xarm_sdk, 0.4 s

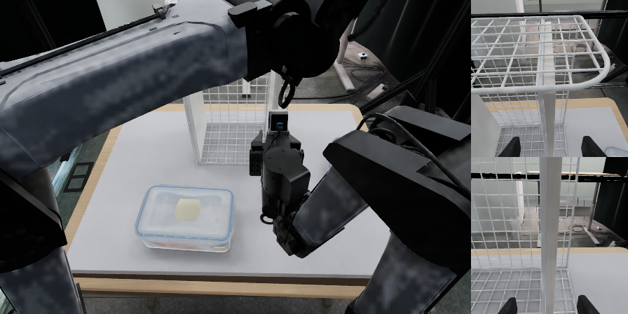R 367 -105 146, 100 -3 -7, -3 -100 2, 50. L 375 -107 367, 94 -3 -35, -4 -100 -1, 51. Camera -64 -32 569, 66 2 -75, 1 -100 -1
right.set_servo_cartesian([366.7, -104.5, 146.0, 161.7, -85.8, 16.5])
right.set_gripper_position(448)
left.set_servo_cartesian([374.7, -107.3, 367.2, -177.7, -69.7, -4.6])
left.set_gripper_position(459)

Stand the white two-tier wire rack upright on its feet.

right.set_servo_cartesian([397.5, -107.8, 144.5, 169.7, -85.5, 8.4])
right.set_gripper_position(447)
left.set_servo_cartesian([401.1, -108.5, 360.8, -178.5, -70.0, -4.1])
left.set_gripper_position(453)
